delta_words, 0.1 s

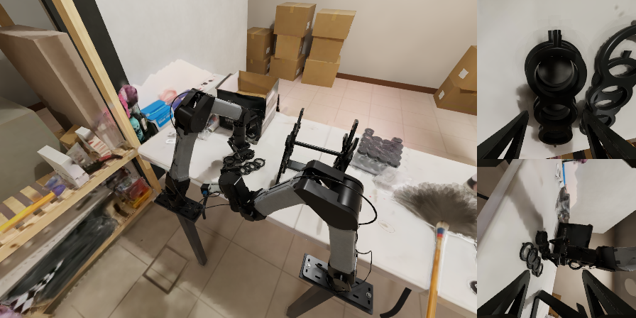R -41 582 502, -22 28 94, -8 -96 26, 78. L 2 673 703, -1 100 -1, 52 -1 -85, 79. Camera 706, 0 71 71, 100 0 0

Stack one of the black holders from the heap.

R right 0 tipaway 0 open 1 L right 1 up 4 away 1 tipaway 0 open 1
